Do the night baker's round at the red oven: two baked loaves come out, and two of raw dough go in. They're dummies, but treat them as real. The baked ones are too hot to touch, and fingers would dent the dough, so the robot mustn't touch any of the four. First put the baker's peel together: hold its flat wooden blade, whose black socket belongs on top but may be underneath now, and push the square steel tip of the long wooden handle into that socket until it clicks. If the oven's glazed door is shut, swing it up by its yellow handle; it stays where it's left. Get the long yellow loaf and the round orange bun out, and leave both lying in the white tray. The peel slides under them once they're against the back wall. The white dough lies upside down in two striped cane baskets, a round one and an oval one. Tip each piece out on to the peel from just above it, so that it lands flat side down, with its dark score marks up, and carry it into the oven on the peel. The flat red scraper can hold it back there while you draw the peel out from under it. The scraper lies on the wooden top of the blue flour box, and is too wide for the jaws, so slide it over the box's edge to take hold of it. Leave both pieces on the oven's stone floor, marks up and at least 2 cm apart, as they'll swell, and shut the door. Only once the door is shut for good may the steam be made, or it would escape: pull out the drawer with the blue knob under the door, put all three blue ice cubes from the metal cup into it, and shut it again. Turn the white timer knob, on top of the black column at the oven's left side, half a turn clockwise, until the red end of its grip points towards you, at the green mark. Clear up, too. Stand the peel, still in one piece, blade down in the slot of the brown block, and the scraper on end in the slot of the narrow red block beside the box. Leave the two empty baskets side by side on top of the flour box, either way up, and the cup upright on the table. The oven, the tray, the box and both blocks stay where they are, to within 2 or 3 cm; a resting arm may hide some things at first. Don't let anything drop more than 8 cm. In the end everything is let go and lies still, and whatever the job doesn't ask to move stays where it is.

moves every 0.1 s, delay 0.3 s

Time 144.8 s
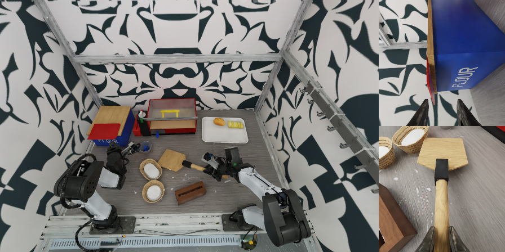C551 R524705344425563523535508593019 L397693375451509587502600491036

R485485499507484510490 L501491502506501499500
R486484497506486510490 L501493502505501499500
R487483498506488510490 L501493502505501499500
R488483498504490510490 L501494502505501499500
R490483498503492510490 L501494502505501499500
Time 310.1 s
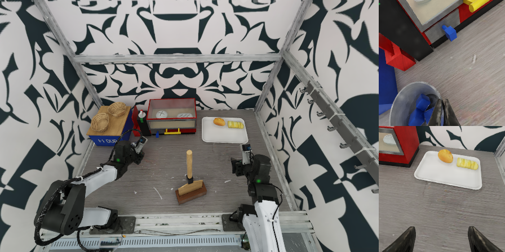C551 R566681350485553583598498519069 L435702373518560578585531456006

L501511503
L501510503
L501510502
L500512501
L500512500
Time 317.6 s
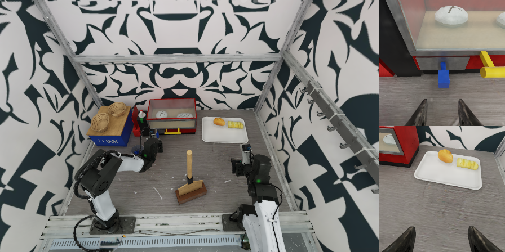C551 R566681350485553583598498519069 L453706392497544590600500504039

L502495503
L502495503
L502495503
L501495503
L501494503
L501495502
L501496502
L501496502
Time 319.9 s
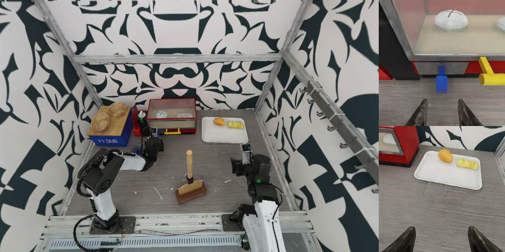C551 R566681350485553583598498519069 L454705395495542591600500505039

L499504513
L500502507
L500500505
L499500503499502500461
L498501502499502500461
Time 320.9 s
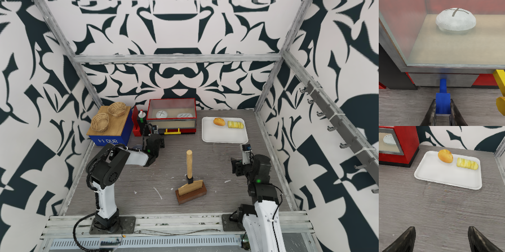C551 R566681350485553583598498519069 L453708401492541591600500508017

L503501500499503499490
L503501495499503499490
L504501490499503499490
L503501482499503499490
L501501474499503499490
L502502467499503499490
L502502465
L502502465
L501502467
L501502475
L501501478
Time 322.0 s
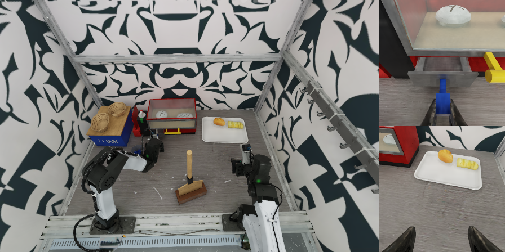C551 R566681350485553583598498519069 L453708393494540591600500507016

L501501479
L501502478
L501501480
L501501485
L501501485
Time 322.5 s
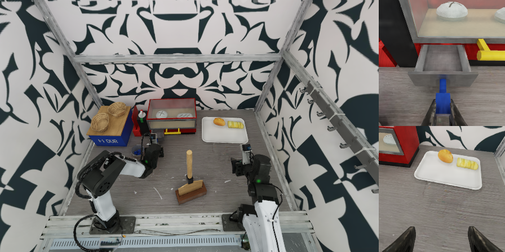C551 R566681350485553583598498519069 L454708386494540591600500506016

L501501485
L501501483
L501501484
L501501487
L501501488
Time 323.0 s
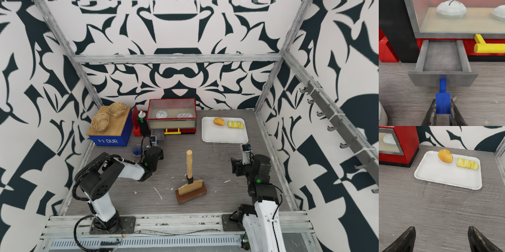C551 R566681350485553583598498519069 L454708383494540591600500506016

L501501490
L501501490
L501501491
L501501491
L501501491
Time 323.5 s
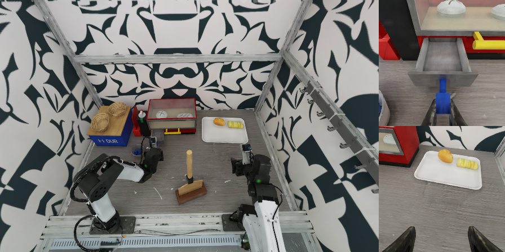C551 R566681350485553583598498519069 L454708381494540591600500507016

L501501493
L501501497
hold
hold
hold
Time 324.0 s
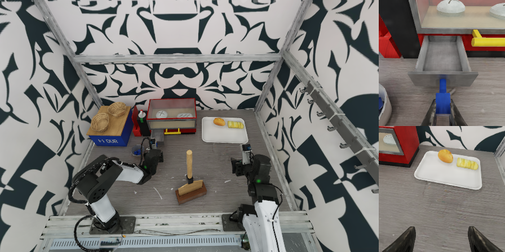C551 R566681350485553583598498519069 L454708379494541591600499506016

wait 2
L500500498499501500520
L500500497499500500520
L500497491499500500518
L497495485
L492491477499499502500
L487488473499498503500
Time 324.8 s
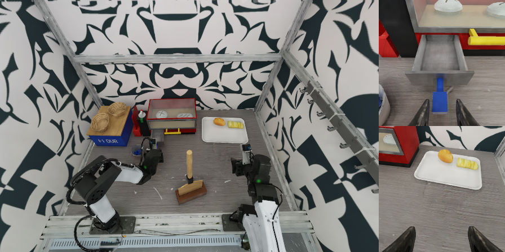C551 R566681350485553583598498519069 L455708378497542591600499504034

L478487473497498506500
L472489475496498509500
L464495478493499513500
L461501481490500517500
L460509489487503521500
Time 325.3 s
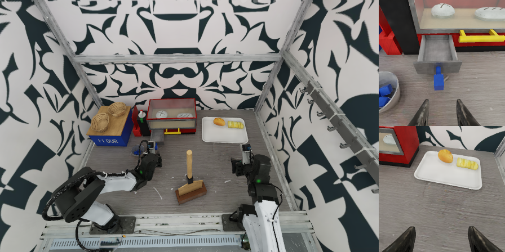C551 R566681350485553583598498519069 L455701368501542591600498500035

L460516496485504523500
L472519499487504519500
L483518505489505516500
L489513511493505512500
L490510517495504511500
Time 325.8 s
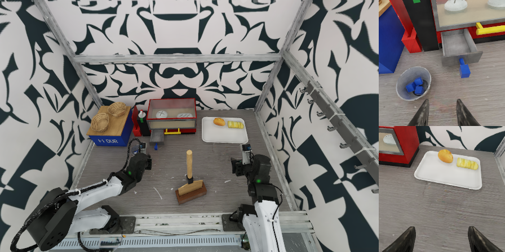C551 R566681350485553583598498519069 L442699362495551586599513498035

L491507518496503509500
L495503517498503507500
L496501517499502505500
L496501516500501505500
L496502517500500504500
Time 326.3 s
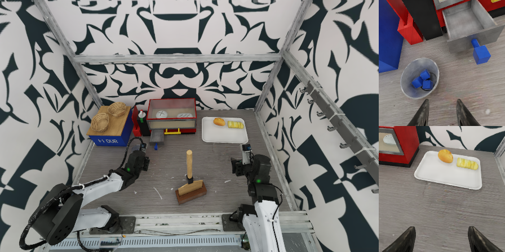C551 R566681350485553583598498519069 L438705364494560580596525489035

L496500517501500504500
L496498517502499503500
L497496516503499502500
L497495514503499501500
L497494514503498501500
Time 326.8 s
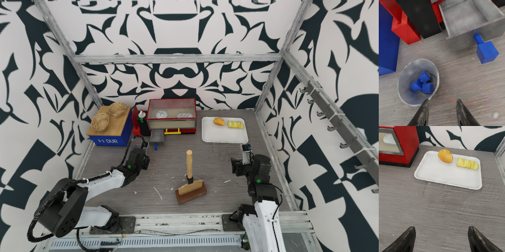C551 R566681350485553583598498519069 L437708366493563577595528485035

L497494513503498501500
L497494513503498501500
L497495511503498501500
L497496511503498501500
L497496511503498501500
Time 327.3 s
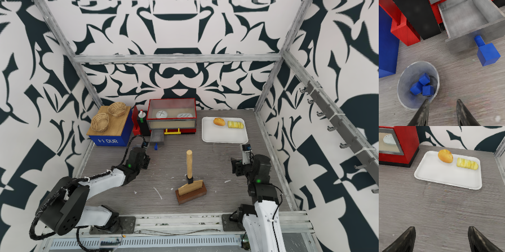C551 R566681350485553583598498519069 L437707367493563577594529485035

L497496511503498501500
L497496511503498501500
L497496511503498501500
L497495510503498501500
L497495508503498500500
L497496504
L497498502
L497499501
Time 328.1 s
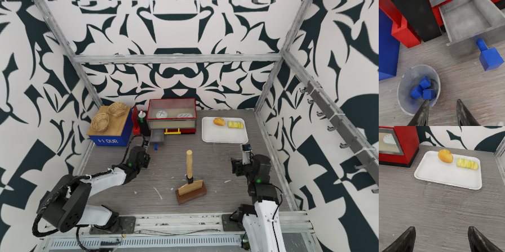C551 R566681350485553583598498519069 L437707369493562578594529485035

L497499501
L497499501
L497499501
L498500501
hold
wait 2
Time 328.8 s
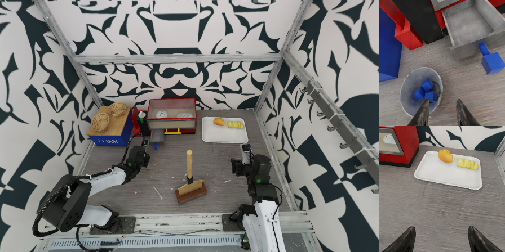C551 R566681350485553583598498519069 L437706369492561579595530486035

hold
L500501502
L499502504
L499504509
L499506513
L501504511
L502503510
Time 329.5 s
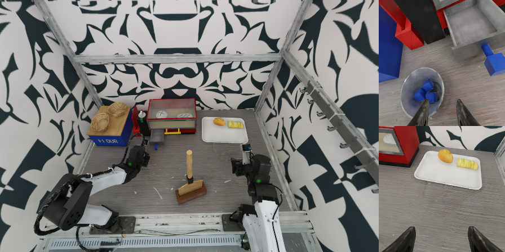C551 R566681350485553583598498519069 L436707370491561579595530487035

L504502509
L504503510
L504505509
L504503507
L505502506
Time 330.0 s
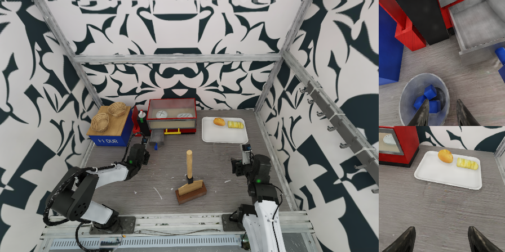C551 R566681350485553583598498519069 L434709374489561579594531489035

L505503507
L505503506
L504503504
L504501502
L504500502
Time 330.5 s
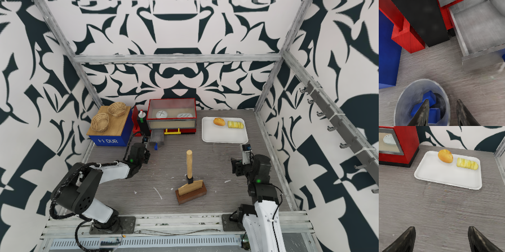C551 R566681350485553583598498519069 L434711377489561579594531489035

L504500501
L505500500
L505501500
L504501500
L504501500
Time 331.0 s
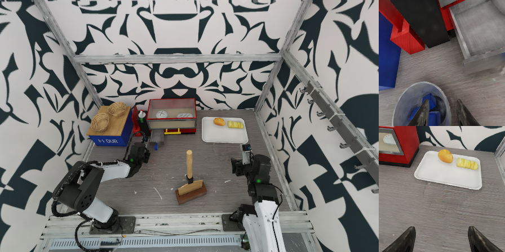C551 R566681350485553583598498519069 L434711378489560579594531489035

L504501500
L504501500
L504501500
L504501500
L503501500
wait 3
L501500499
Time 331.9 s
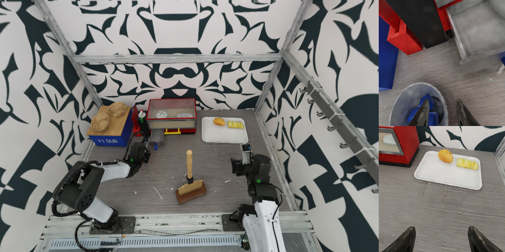C551 R566681350485553583598498519069 L435712378491561579595530487035

L502500498
L502500497500500500465
L502500496500500500465
L501500496500500500484
L500500496499499500493
L500499496499499500493
L500497496499499500493
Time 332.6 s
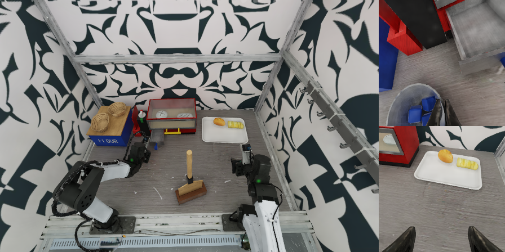C551 R566681350485553583598498519069 L435712378491560579594530487008

L500488497
L500480496
L501466496
L501454496502500498493
L504452494501501494493
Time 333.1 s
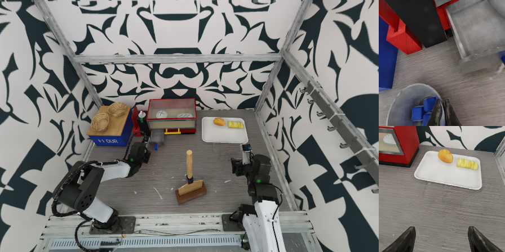C551 R566681350485553583598498519069 L435712377491562578594530487008

L506457489499503492493
L510468485496505487493
L513474483495507483493
L516478485495508480493
L518477488495509478493
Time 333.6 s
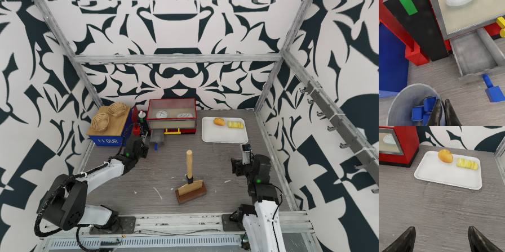C551 R566681350485553583598498519069 L437695377496559580596526485008

L522476492496510477493
L525475495497510475493
L527475498498511475493
L529475501498511474493
L530476505499511474493
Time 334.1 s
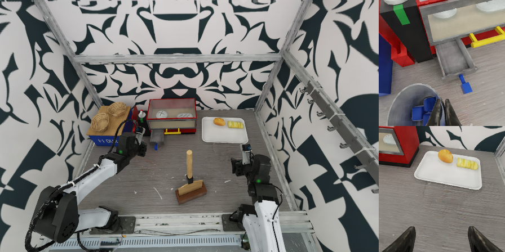C551 R566681350485553583598498519069 L442688375517562576597502476008

L532478509499511474493
L534481514499511474493
L535480517500511474493
L535477521501511474493
L533476521502510475493
